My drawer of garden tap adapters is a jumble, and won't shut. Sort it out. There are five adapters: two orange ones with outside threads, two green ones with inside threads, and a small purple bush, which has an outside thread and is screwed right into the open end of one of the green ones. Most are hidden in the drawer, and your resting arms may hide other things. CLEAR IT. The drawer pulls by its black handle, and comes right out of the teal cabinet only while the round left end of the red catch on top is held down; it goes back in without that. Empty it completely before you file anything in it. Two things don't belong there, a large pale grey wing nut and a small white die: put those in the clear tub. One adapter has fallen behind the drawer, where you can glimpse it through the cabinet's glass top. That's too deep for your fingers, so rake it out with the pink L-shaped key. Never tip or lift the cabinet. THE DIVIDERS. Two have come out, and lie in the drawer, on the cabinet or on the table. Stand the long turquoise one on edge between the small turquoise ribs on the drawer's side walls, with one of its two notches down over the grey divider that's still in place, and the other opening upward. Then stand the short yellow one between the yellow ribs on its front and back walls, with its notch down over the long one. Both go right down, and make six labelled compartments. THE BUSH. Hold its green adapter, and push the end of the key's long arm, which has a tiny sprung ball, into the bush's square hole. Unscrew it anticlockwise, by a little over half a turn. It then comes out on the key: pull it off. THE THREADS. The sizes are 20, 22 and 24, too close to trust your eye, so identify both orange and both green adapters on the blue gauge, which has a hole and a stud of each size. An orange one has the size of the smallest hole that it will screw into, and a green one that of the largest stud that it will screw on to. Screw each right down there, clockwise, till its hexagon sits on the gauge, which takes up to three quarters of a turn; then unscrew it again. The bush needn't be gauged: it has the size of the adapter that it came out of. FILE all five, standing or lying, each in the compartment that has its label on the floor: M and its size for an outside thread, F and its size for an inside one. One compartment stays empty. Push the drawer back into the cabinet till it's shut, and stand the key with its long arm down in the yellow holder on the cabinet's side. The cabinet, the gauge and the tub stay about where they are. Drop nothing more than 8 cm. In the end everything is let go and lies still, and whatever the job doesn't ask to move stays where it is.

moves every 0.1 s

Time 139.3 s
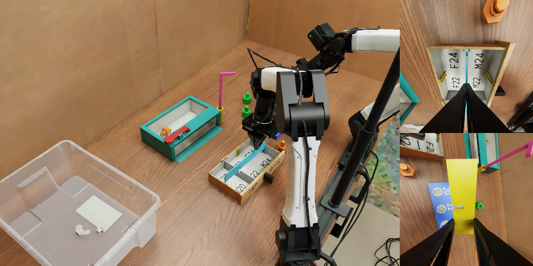C541 R576655485439578514445446564033 L544678434495600493574499433003

L500497501
L500497501
L500497501
L500497501
L500497501
L499497501
L499497501
L499497501
L499497501
L500497501
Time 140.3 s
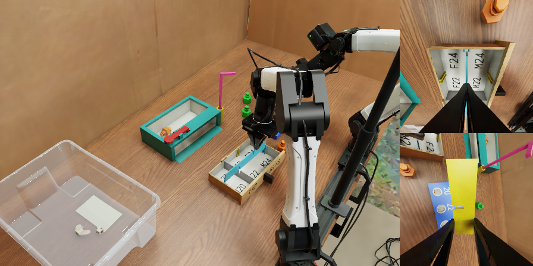C541 R576654485439578514445446564033 L544678434495600493573499432003

L500497501
L500497501
L500497501
L500498501
L499497501
L500498501
L500498501
L500498501
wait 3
L501500502
L502500503
L503502503501500500499
L504503504502500499499
L503505503
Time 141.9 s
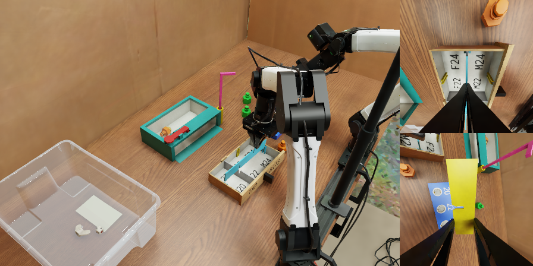C541 R576654485439578514445446564033 L544677436494600495573501432003

L502507501502500498499
L502509498
L501509496501500497499
L501507496
L502505496
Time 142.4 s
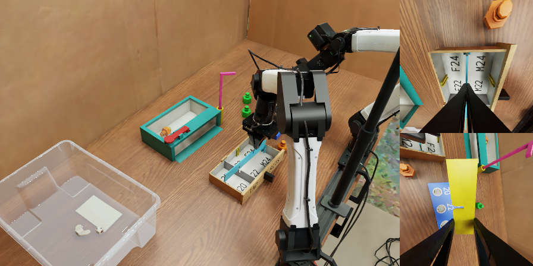C541 R576654485439578514445446564033 L544679436494600498573503432003

L503504496
L503504496
L503504496499500497499
L503504497
L503503497
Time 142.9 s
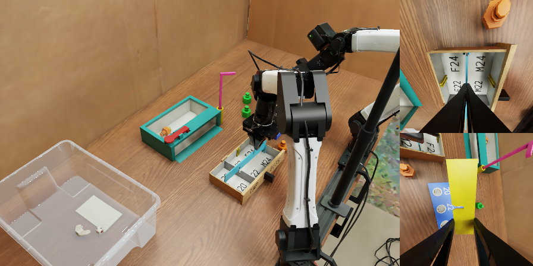C541 R576654485439578514445446564033 L544679436495600498573502431003

L502503498
L501502498
L501501499
hold
hold
